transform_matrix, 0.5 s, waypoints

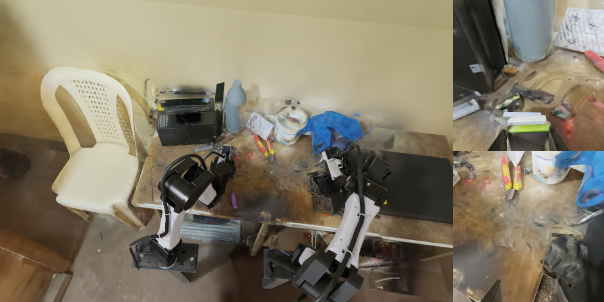R 258 -280 197, 62 28 -73, 40 -92 -1, 44. L 405 52 40, 94 -10 -32, -12 -99 -4, 35. Camera -150 32 970, 53 2 -85, 7 -100 2
right matrix: 0.670 0.403 0.624 0.258 0.289 -0.915 0.281 -0.280 0.684 -0.008 -0.729 0.197; gripper: 0.044
left matrix: 0.309 -0.124 0.943 0.405 -0.080 -0.991 -0.104 0.052 0.948 -0.043 -0.316 0.040; gripper: 0.035

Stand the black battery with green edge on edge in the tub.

right matrix: 0.667 0.410 0.621 0.258 0.286 -0.912 0.295 -0.279 0.687 -0.019 -0.726 0.197
left matrix: 0.311 -0.124 0.942 0.407 -0.078 -0.991 -0.104 0.052 0.947 -0.041 -0.318 0.040; gripper: 0.049
